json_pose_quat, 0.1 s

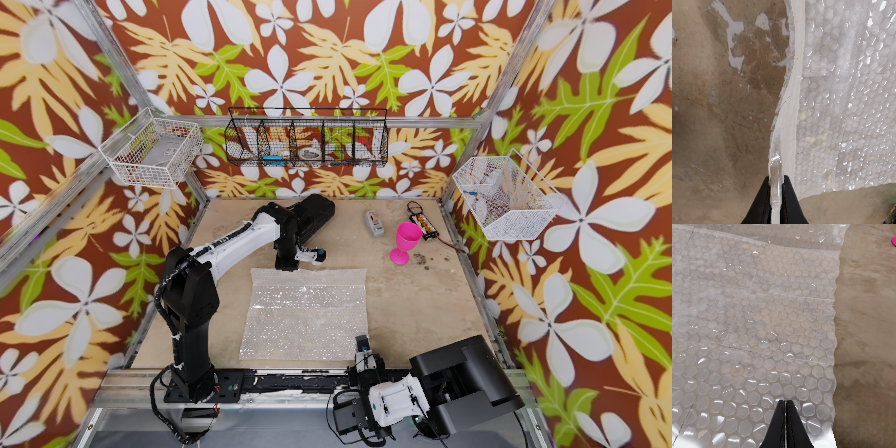R 98 -128 16, 83 14 -53, 20 -98 4, 0. L 316 92 113, -4 4 -100, -100 -2 4, 8. Camera -47 -56 796, 63 0 -78, 0 -100 0
{"right": {"position": [0.098, -0.128, 0.016], "rotation": [0.029, -0.870, -0.097, -0.482], "gripper": 0.000}, "left": {"position": [0.316, 0.092, 0.113], "rotation": [0.002, 0.713, -0.700, -0.029], "gripper": 0.008}}

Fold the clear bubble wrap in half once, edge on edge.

{"right": {"position": [0.093, -0.126, 0.008], "rotation": [0.038, -0.883, -0.084, -0.460]}, "left": {"position": [0.281, 0.092, 0.157], "rotation": [0.002, 0.722, -0.692, -0.009], "gripper": 0.000}}
